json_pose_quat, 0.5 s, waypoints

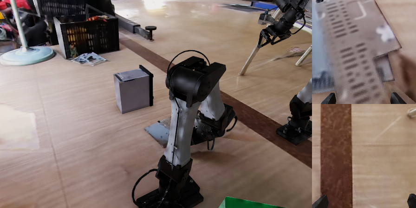R 276 -383 319, 49 -2 -87, -1 -100 1, 95. L 192 98 14, 71 -4 -71, -7 -100 -2, 65. Camera -335 581 611, 73 -43 -53, -50 -87 0
{"right": {"position": [0.276, -0.383, 0.319], "rotation": [0.006, 0.967, -0.005, 0.253], "gripper": 0.095}, "left": {"position": [0.192, 0.098, 0.014], "rotation": [0.006, 0.923, -0.035, 0.383], "gripper": 0.065}}

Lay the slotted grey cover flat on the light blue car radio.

{"left": {"position": [0.197, 0.100, 0.072], "rotation": [0.005, 0.919, -0.036, 0.392], "gripper": 0.025}}
